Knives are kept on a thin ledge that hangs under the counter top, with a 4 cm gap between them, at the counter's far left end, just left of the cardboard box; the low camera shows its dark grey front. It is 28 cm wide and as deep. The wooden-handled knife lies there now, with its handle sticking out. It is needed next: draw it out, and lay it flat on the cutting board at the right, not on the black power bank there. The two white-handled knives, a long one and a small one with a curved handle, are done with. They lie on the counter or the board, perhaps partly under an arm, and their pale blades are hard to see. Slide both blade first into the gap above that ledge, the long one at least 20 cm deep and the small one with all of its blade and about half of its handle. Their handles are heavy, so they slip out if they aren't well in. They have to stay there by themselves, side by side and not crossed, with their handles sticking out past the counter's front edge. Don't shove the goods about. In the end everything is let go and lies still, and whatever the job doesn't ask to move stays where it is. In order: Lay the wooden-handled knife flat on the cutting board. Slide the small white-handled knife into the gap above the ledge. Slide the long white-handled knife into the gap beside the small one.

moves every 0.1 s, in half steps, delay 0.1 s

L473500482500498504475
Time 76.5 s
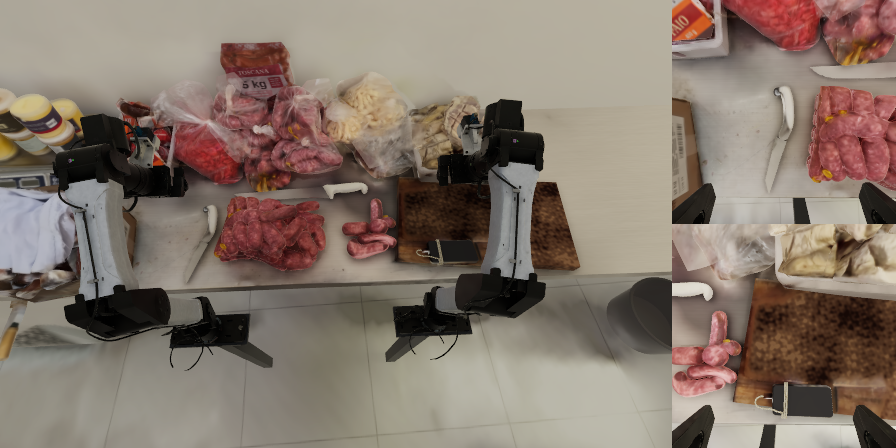C561 R572655370498588547600499506094 L396655361496588547600501505094

L448502465501494510475
L406502434501490518487
L385500413502490524500
L374496402502492530500
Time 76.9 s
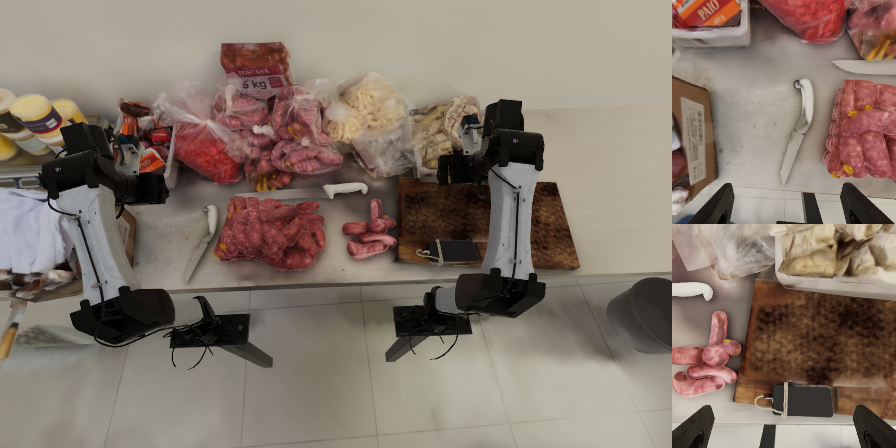C561 R572655370498588547600499506094 L385656354488588546599507513070

L376498402502498534500
L380502406500502534500
L380504408500504536500
L381506410500506538500
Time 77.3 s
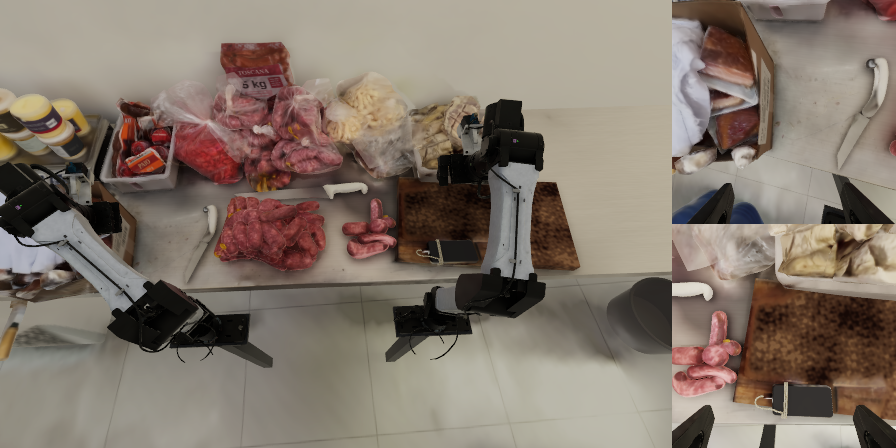C561 R572655370498588547600499506094 L362657335469585542594521526070

L379506410500508538500
L379510412499510540500
L377516414499512540500
L375536418500514538500
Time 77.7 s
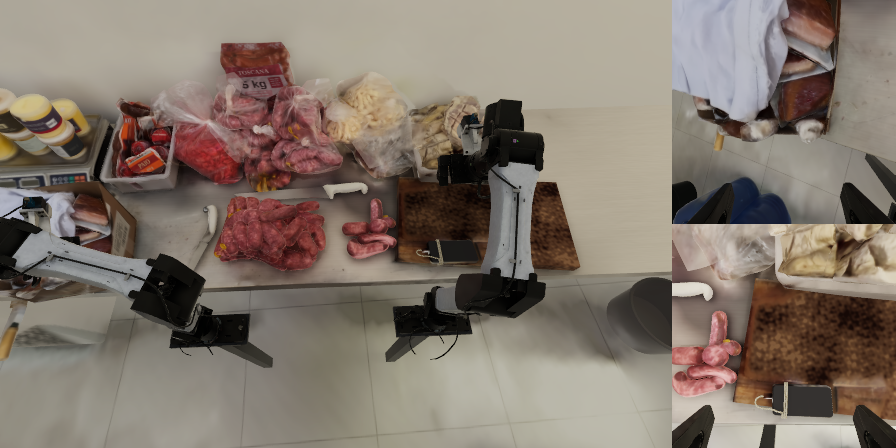C561 R572655370498588547600499506094 L342660316453580537587537532070

L373546420500514538500
L375560424500516538500
L374566428497516540500
L378576432497518540500
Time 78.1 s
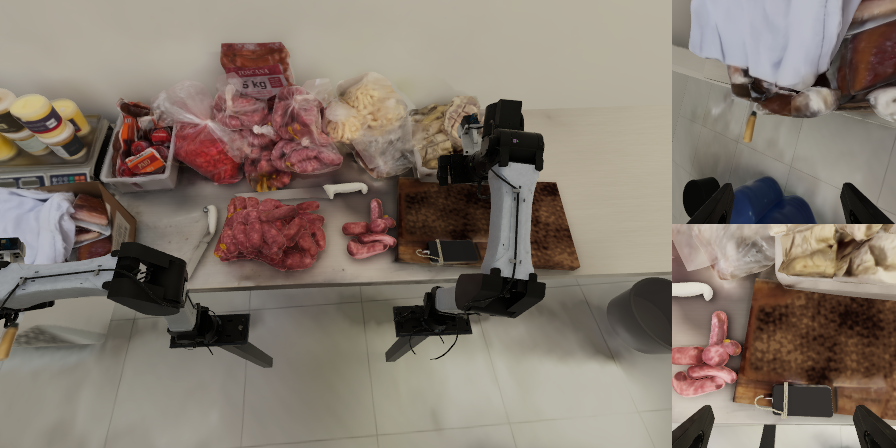C561 R572655370498588547600499506094 L324672299443575535582547532070

L380582436495518542500
L384590441495516542500
L387596447493516544500
L389602455491516546500
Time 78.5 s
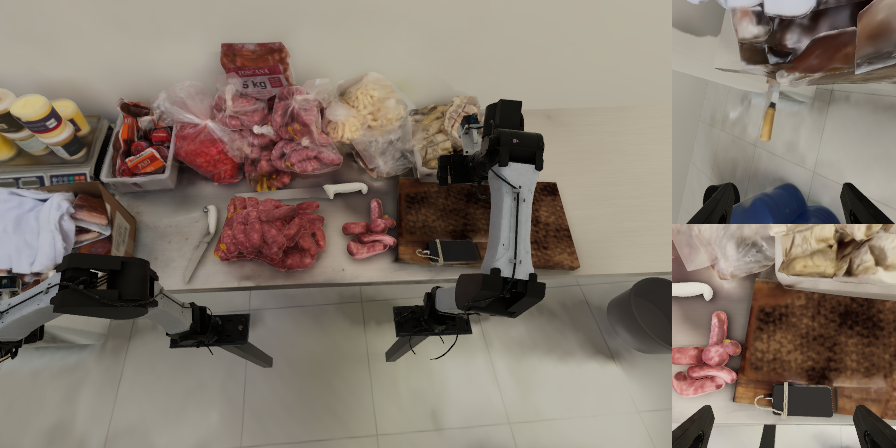C561 R572655370498588547600499506094 L307691287436569535577557527070

L392604459489514545500
L396608467485514549500
L398610471483512551500
L407602480483510553500
